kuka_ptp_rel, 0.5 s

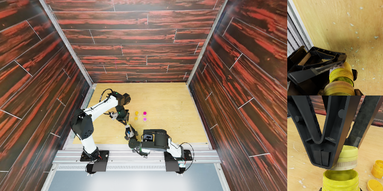R joints 82 124 37 81 61 -1, 198 65 86, 93 37 -6, 37 -92 12, 30. L joints -35 105 88 -83 23 -112, 208 79 138, -37 -23 -90, 92 -22 -32, 31. Camera -112 -56 884, 62 0 -79, 0 -100 0

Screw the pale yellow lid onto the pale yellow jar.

R: PTP_REL {A1 0.02, A2 -0.02, A3 0.00, A4 -0.01, A5 -0.04, A6 0.13}
R: GRIP(17.7)
L: PTP_REL {A1 -0.76, A2 -0.21, A3 -2.52, A4 2.65, A5 0.14, A6 -0.73}
L: GRIP(17.6)
